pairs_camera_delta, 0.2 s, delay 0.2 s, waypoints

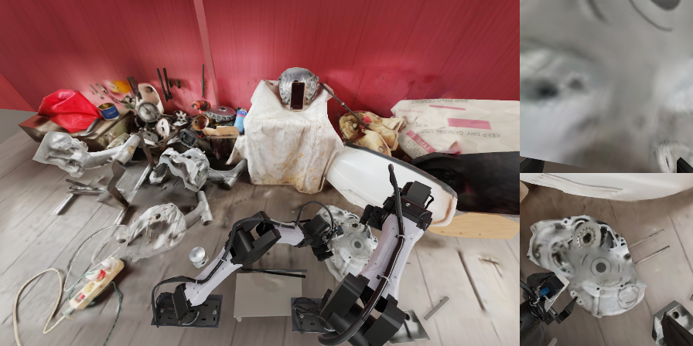R 394 171 684, 27 31 91, 85 38 -38, 91. L 289 318 920, 64 44 62, 20 69 -69, 92. Camera 943, -3 -68 -74

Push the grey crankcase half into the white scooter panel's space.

R: position x=-1 y=+0 z=+0 rotation rx=-0.4 ry=-0.1 rz=+0.5 grip=+1 | L: position x=+6 y=-18 z=-1 rotation rx=+2.0 ry=-1.1 rz=-3.7
